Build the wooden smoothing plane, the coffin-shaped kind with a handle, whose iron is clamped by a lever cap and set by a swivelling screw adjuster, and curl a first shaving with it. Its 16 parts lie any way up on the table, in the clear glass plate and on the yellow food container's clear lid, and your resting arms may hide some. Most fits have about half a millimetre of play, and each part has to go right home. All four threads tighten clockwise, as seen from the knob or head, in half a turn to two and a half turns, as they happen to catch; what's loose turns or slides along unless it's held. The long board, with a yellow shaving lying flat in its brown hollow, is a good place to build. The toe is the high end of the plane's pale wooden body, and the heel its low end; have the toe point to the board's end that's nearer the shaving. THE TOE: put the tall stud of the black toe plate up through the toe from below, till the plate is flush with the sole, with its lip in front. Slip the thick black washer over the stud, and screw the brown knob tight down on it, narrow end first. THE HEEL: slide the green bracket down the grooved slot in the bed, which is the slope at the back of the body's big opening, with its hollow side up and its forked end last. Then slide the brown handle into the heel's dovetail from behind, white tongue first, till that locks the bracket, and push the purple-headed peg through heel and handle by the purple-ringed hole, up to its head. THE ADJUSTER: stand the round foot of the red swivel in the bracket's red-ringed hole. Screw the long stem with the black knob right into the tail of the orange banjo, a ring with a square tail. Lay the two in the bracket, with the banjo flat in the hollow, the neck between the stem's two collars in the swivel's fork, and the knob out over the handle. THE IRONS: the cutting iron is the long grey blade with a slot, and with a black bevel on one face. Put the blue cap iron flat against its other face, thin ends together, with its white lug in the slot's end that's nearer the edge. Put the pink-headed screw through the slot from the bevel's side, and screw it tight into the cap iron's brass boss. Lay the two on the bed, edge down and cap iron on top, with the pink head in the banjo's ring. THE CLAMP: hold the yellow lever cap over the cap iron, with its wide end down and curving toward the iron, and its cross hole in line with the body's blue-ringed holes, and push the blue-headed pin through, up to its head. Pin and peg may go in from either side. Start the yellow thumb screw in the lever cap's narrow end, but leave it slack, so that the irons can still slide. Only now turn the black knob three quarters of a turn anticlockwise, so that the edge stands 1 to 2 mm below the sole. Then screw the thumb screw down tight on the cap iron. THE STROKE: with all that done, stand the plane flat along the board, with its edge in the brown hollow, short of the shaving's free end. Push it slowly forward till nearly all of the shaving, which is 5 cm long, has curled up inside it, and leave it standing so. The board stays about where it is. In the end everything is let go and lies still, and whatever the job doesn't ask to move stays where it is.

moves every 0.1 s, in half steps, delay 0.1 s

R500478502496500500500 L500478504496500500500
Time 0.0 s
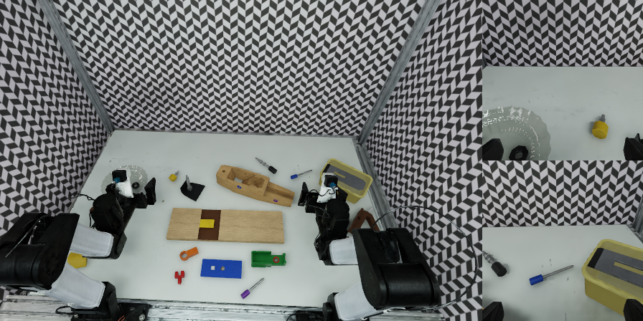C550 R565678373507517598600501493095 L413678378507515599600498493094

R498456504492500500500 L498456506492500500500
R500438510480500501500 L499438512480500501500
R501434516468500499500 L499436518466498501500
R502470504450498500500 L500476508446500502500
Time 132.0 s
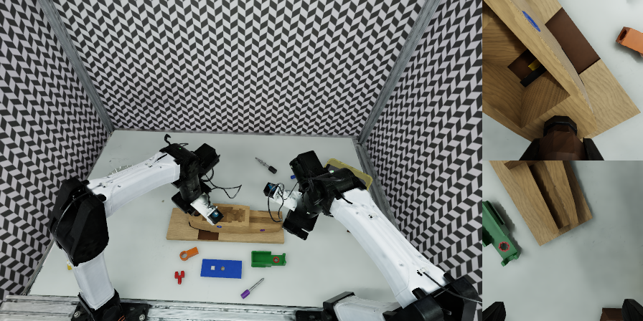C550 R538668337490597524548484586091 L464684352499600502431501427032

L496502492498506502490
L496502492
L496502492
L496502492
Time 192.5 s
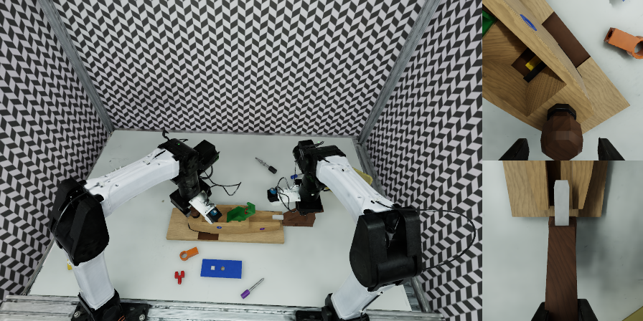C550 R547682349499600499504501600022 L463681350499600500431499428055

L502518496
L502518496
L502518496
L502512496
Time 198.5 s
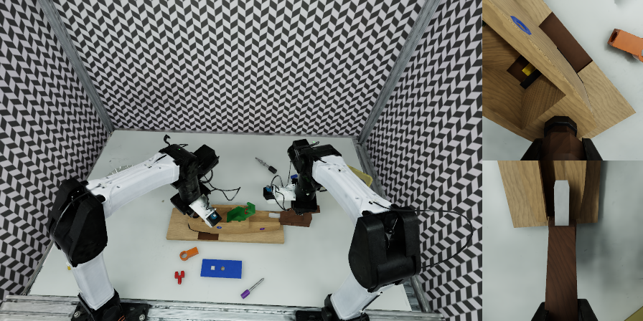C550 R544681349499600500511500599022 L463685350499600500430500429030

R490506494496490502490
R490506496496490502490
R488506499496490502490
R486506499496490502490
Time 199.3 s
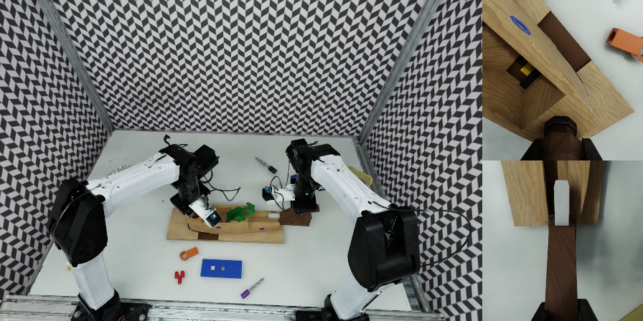C550 R543680349501600500507500600022 L463685350499600500430499429030

R486510501496492504490
R486510501498492504490
R486510501498492504490
R486510501498494504490
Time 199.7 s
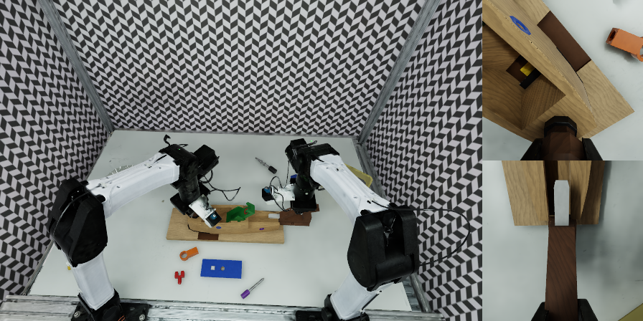C550 R543680349501600499505500600022 L463685350499600500430499429030

R488508501498496504490
R488506501
R490504500
R490504498
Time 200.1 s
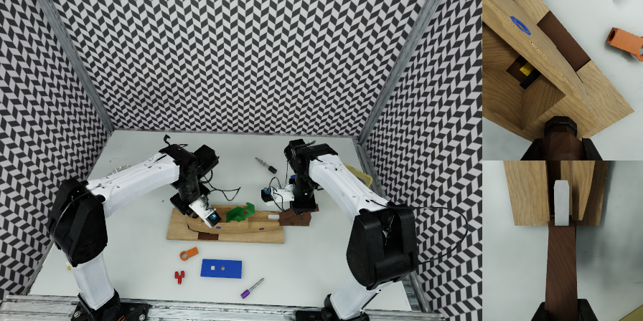C550 R543681349502600499504501600022 L463685350498600500430499429030

R490504498
R492504498
R492504498
R492504496498504504490
R492506492498510504490
R494506490498514506490
R493506486498518506490
R497506486498516506490
R499506484500514506490
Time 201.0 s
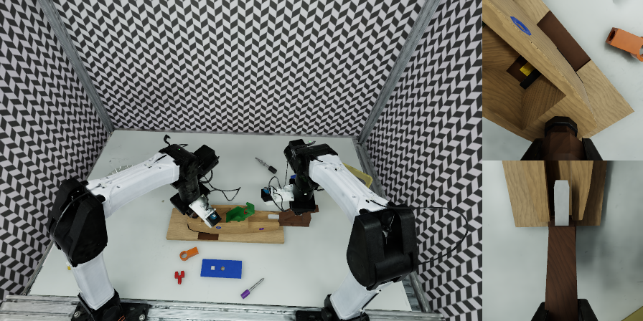C550 R543681349501600499508501600022 L463685350498600500430499429030

R503506484498512504490
R505506484498510504490
R505506482498508504490
R505506482498508504490
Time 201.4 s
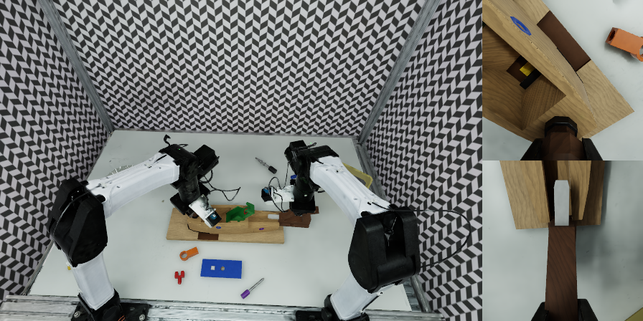C550 R543681348501600500510500599022 L463685350498600500430499429030

R503506482496508504490
R503504482494506502490
R499504484494504502490
R495504484494504502490
R493504486494502502490
R491504488
R491504488
R491504488
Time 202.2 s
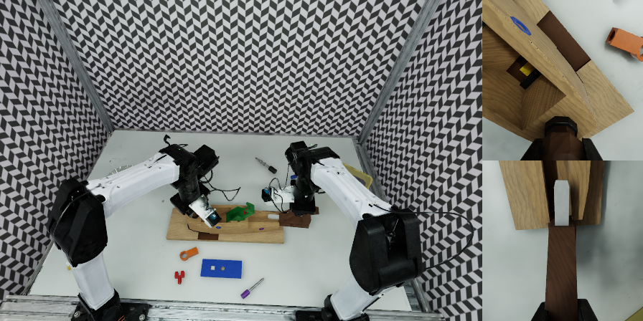C550 R543681348500600501511499599022 L463685350498600500430499429030

R491504488
R491504488
R491504488
R491504488
R491504488
R491504488
R496504490496506504490
R502504490496510504490
R503504488494514504490
R505504486494516502490
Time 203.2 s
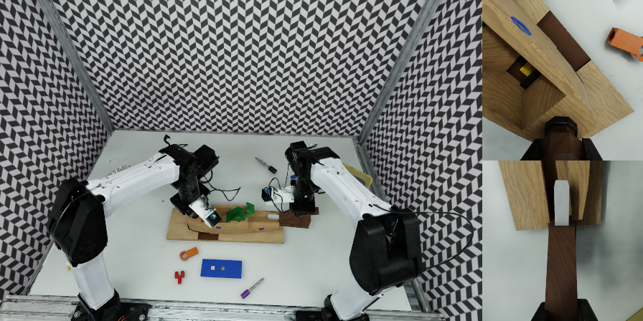C550 R543681348500600501513499599022 L463685350498600500430499429030

R507504484494518502490
R507504482494520502490
R507504482496516502490
R507504482496514502490
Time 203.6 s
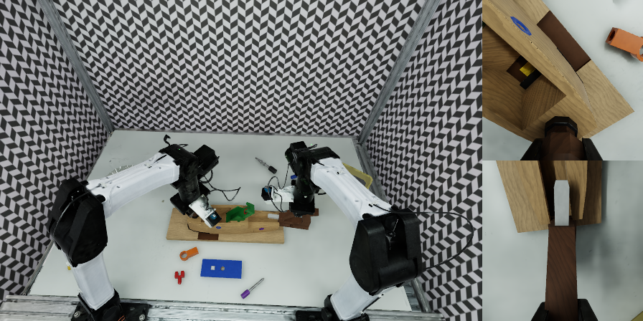C550 R543681347500600500518500598022 L463685350498600500430499429030

R507504484496510502490
R507504484496508502490
R507504486496508502490
R507504484496508502490
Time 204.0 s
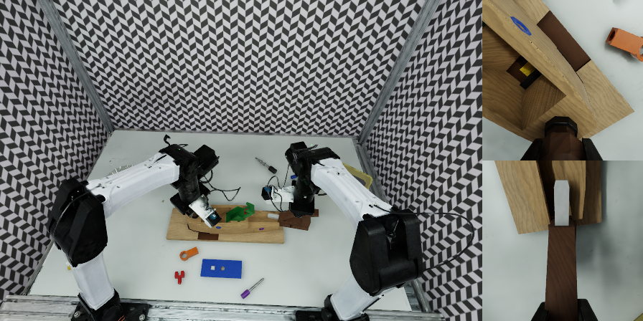C550 R543681347499600500520500598022 L463685350498600500430499429030

R509504486496506502490
R507504486496506502490
R507504486496506500490
R507504486496506500490
R507504486496506500490
R509502486496506500490
R511502487496506500490
R511502487496506500490
R512500489496506502490
R512500489496506502490
R512500489496506500490
R512500491
R512500491
R512500491
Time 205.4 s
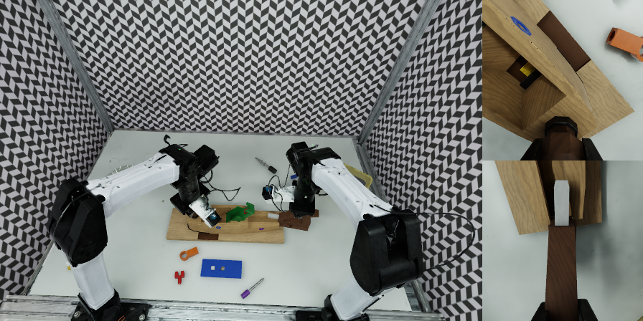C550 R543681347498600500520501598022 L463685350498600500430499429030

R510500492
R510500494
R510496496
R510496496
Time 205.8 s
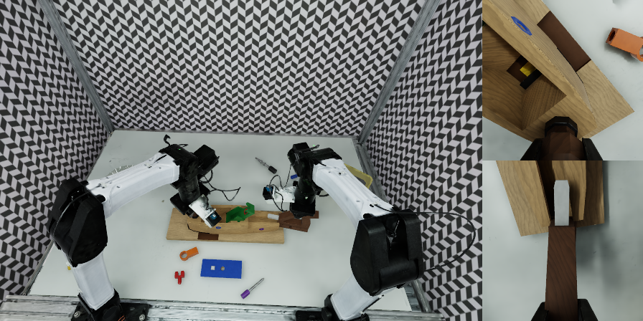C550 R543682347497600498521502598022 L463685350499600500430499429030

R508496496
R508496496
R508496496
R508496496
R508496496
R506496496
R506496498
R506498500
R504498502
R504498502
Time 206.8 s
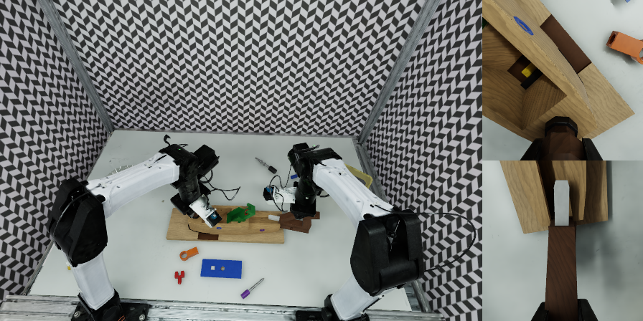C550 R543682346498600497522503598022 L463685349500600500430500429030

R502498504 L496500502
R502498504 L496500502
R500498504 L496500502
R500498504
R500498504 L496500502
R500498504 L496500502
R498500504
R496502506
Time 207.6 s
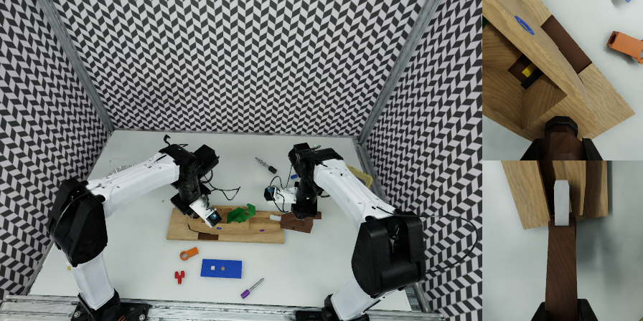C550 R544681345499600498522502598022 L464685350500600500430500429031

R496504506
R494504504
R494506504
R494506504500496502490
R494506506500494502490
R494506506500490500490
R494506506500488500490
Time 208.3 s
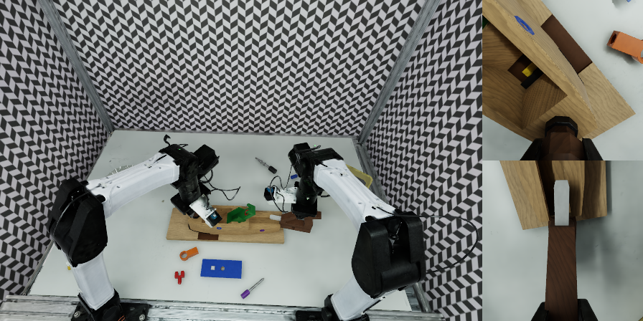C550 R544681346499600499521502598022 L464685350500600500430500429031

R492506506500486500490
R492506508500484500490
R490506510500484500490
R490506510500484500490
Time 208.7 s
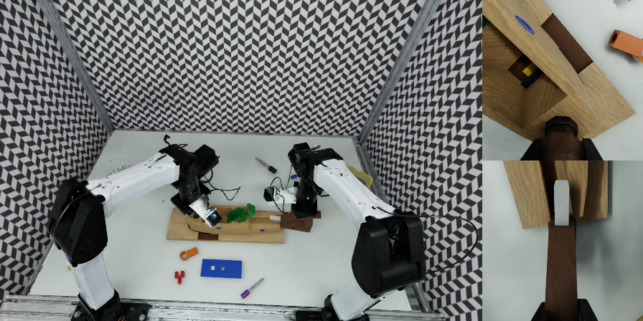C550 R544681346499600499517501598022 L464685350500600500430500429031

R489506513500484500490
R489504515500484500490
R489504515500484500490 L500502496
R489502515500484500490 L500502496
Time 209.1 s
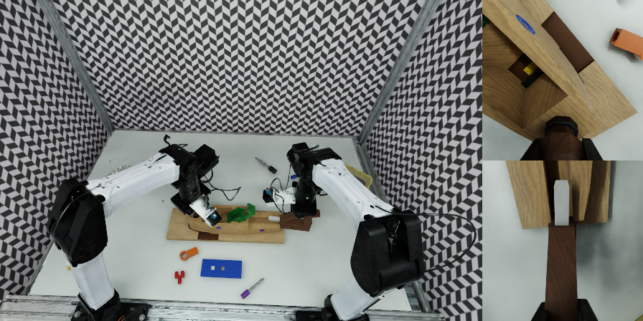C550 R543681346499600499512501599022 L463685350500600501430500429031

R487502513500486500490
R487502513500486500490
R486504511500488500490
R484504509500490502490
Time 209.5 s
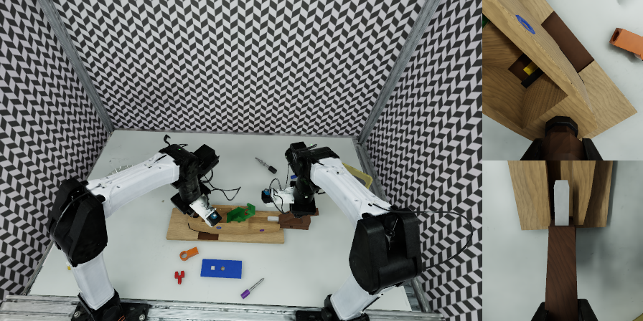C550 R542682347499600499508502600022 L463685350499600501430500429031

R486502509500492502490
R488502509500492502490
R488502509500494502490
R488502509500494502490
R488502507500494502490
R488502509500494502490
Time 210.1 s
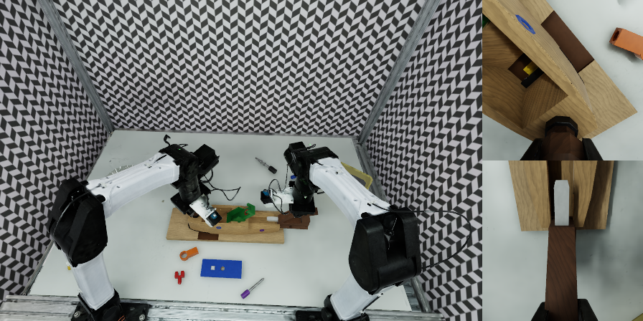C550 R542682347500600499507501600022 L463685350499600501430500429031

R490502506
R494502506
R496502504
R498502504
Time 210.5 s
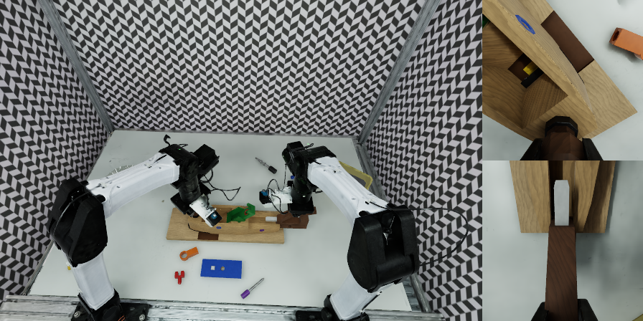C550 R541682348500600498504502600022 L463685350499600501430500429031

hold
R504500506503500512490
R510500510505502524490
R512500507505502524490
R500498502503502518490
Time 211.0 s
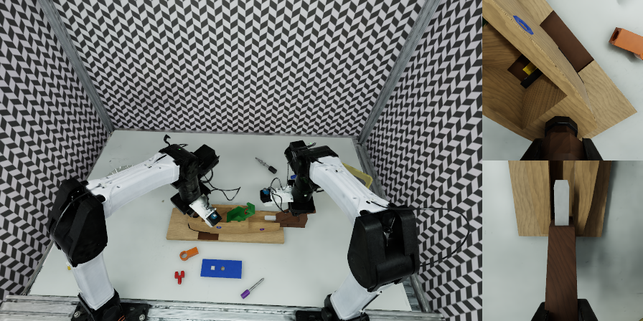C550 R542682349492600499505501600022 L463685350499600501430500429031

R486494497504498510490
R484492493502498506490
R480492495502500506490
R474492493502500506490
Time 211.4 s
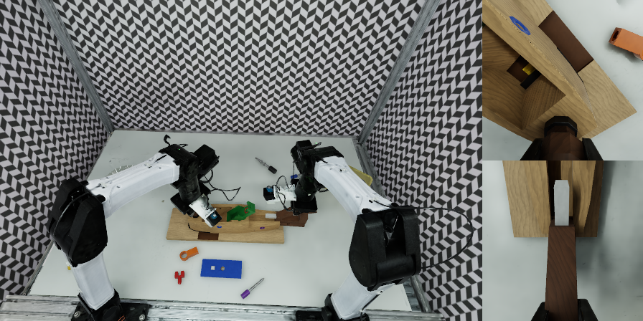C550 R542683350490600499504501600022 L463685350499600501430500429031

R468492495502500506490
R466492496502502506490
R460492498502502508490
R456492498502502510490
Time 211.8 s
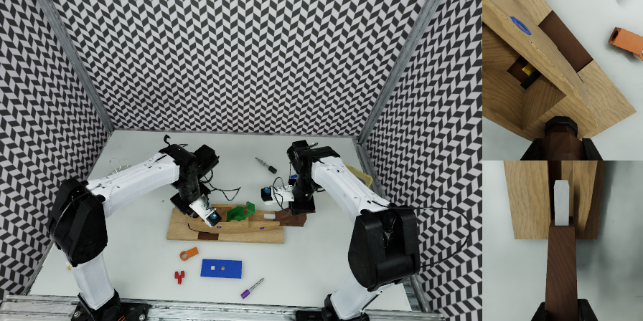C550 R540682350493600500504500600022 L463685350499600501430500429031

R450494498503502512490
R444494500501502514490
R440494501501502518490
R436494503501502520490
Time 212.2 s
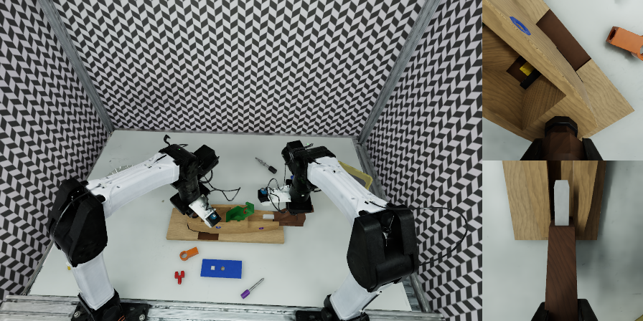C550 R539682349497600501504500600022 L462685350498600500430499429031

R434496503501502520490 L506500502
R428496503501500522490 L506500502
R424496503501500524490 L506500502
R420496504501500526490 L508500502
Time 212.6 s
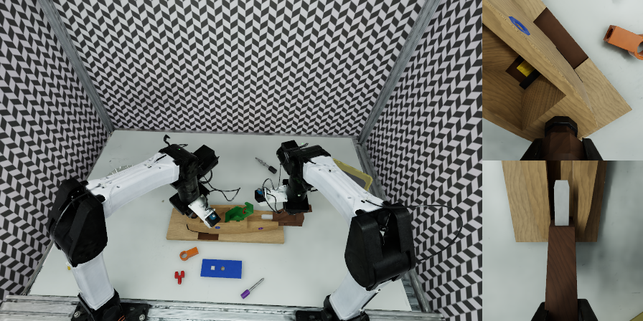C550 R538682349500600501504499600022 L462685350497600500430498429031

R416498506501500528490 L508500502
R412498506501500530490 L510500502
R408498506501500532490 L510500502
R402498506501500534490 L510500502
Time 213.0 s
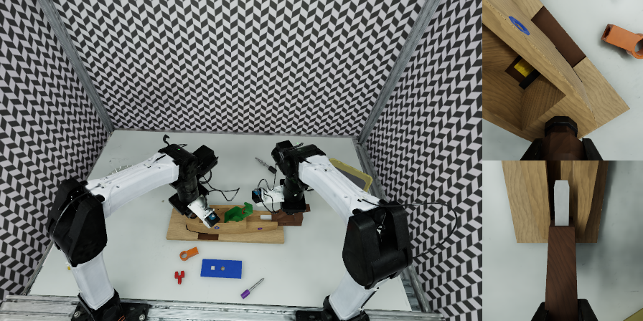C550 R536681349504600500504499600022 L461685349497600500430497428031

R398498508502500536490 L512500503
R394500509502500538490 L514500503502502494490
R392500509504500538490 L518500503502502494490
R390500511504500540490 L520500503502502494490
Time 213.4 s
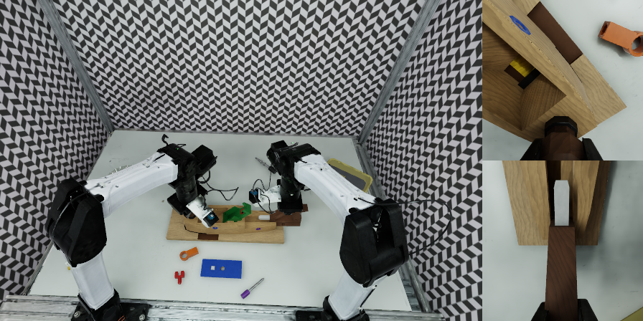C550 R535681349506600500504500600022 L460685349496600499431496428031

R390500511504500540490 L522500503502504492490
R386500511504500542490 L524500503502504492490
R382500513504500542490 L526500503502504492490
R384500513504500544490 L528500503504504492490
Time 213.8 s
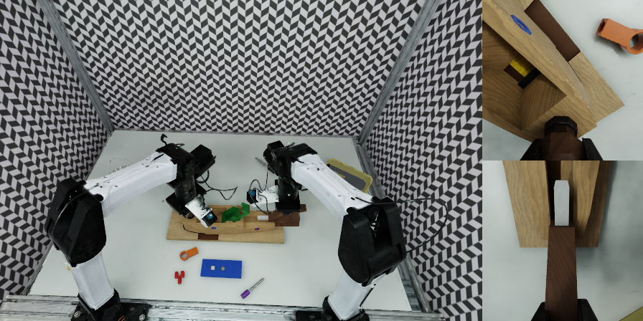C550 R533681349507600500504500600022 L459685349495600499432495427031

R384500513504500544490 L530500503504504492490
R386500513506500544490 L534500502504506490490
R388500513506500544490 L536500502503506488490
R390500513506500544490 L536500502501506488490
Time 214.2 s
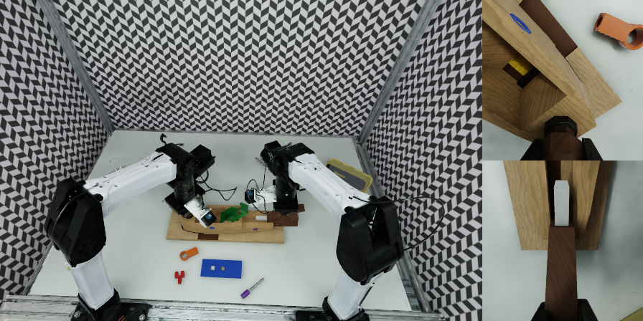C550 R532681349507600499505500600022 L458685350493600499432495427030

R393500515506500544490 L538500502501504486490
R393500515504498544490 L540500502501504486490
R393500515506498544490 L540500502501506486490
R393500515506498544490 L540500502501506486490
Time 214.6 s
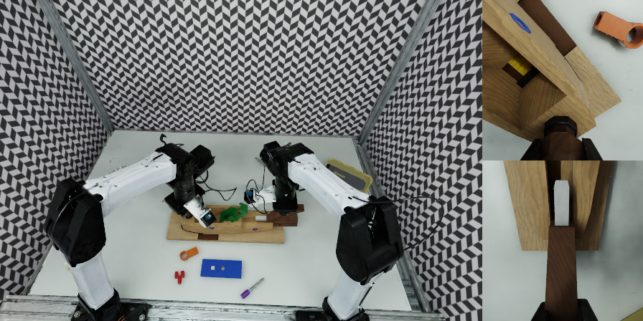C550 R532681349507600499505500600022 L458685350493600499432494427030

R393500515506498544490 L540500502501506486490
R393500515506498546490 L540500502501506486490
R401500514506498546490 L540500502501506486490
R409500516506498546490 L540500502501506486490
R417500516506498548490 L540500502501506486490
R425500515506496548490 L540500502501506486490
R431500517506496548490 L540500502501506486490
R437500517506496548490 L540500502501506486490
R445498516506498546490 L540500502501506486490
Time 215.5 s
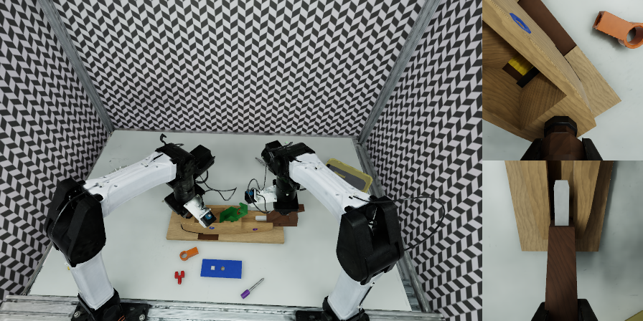C550 R532681349505600498504501600022 L458685350493600499432494427030

R451498516508498544490 L540500502501506486490
R455496516508498542490 L540500502501506486490
R457496516510498540490 L540500502501506486490
R465494516510496536490 L540500502501506486490
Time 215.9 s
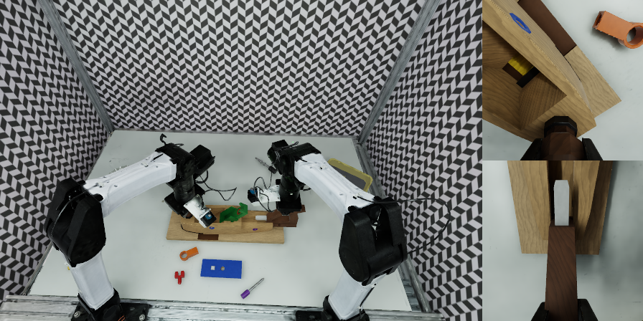C550 R533682349498600497503503600022 L458685350493600499432494427030

R471492515509496532490 L540500502501506486490
R479492515509498530490 L540500502501506486490
R485490515509498528490 L540500502501506486490
R489490513509498526490 L540500502501506486490
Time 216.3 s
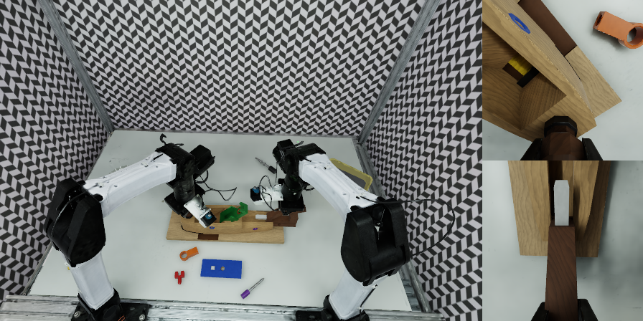C550 R534682350494600498502503600022 L458684350493600499432495427030

R492490510509496526490 L538500502501504486490
R496488508509498524490 L538500502501504488490
R500488506509498524490 L534500504501504488490
R502488506507500524490 L528500507502504490490
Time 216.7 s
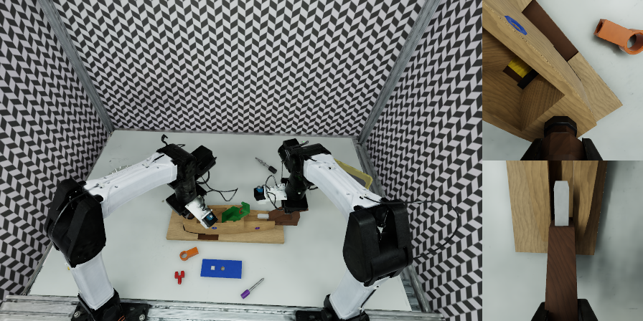C550 R536682351491600499500501600022 L460685349496600499430496428030

R498488504507500522490 L518500509502502492490
R490488500505500522490 L512500509
R484488499505502520490 L504500508
R474488499505502520490 L502500508
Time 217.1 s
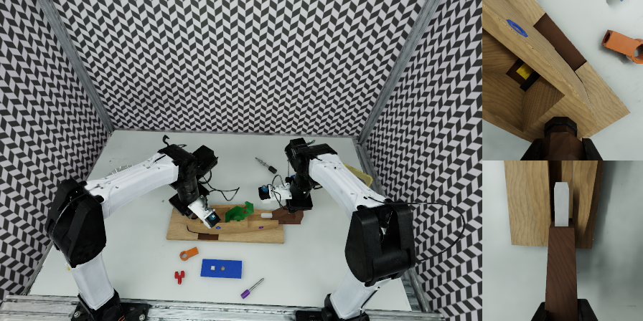C550 R538682351489599499499501600022 L462685349499600499430498428030

R466486498505502520490 L502500506
R464486498505502520490 L502500506
R462486500505502520490 L502500506
R454486500505502520490 L502500506
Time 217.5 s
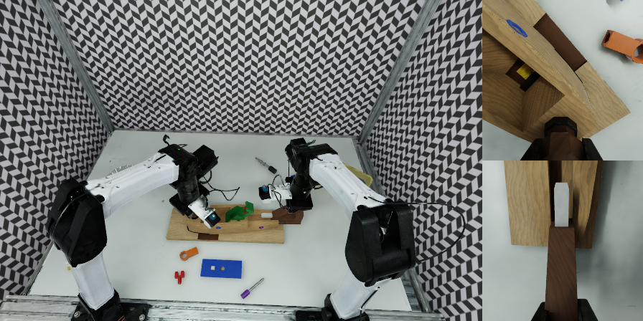C550 R538682351489599499499501600022 L462685349499600499430498429030

R448486500505502520490 L502500506
R442486501507502520490 L502500506
R434486501505502522490 L502500506
R430486503505502524490 L502500506
R424486503505500526490 L502500506
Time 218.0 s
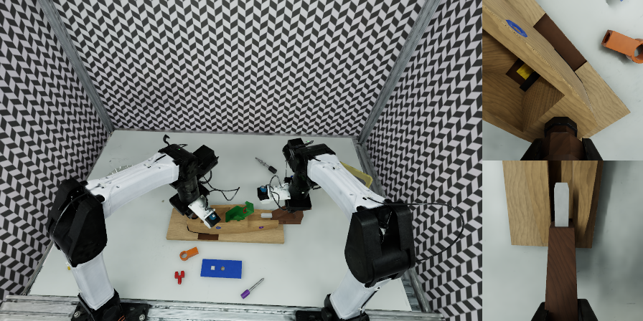C550 R538682351493600500500500600022 L462685349499600499430498429030

R418486504505500528490 L502500506
R414488506503500530490 L502500506
R408488506503500532490 L502500506
R404488506503500534490 L502500506
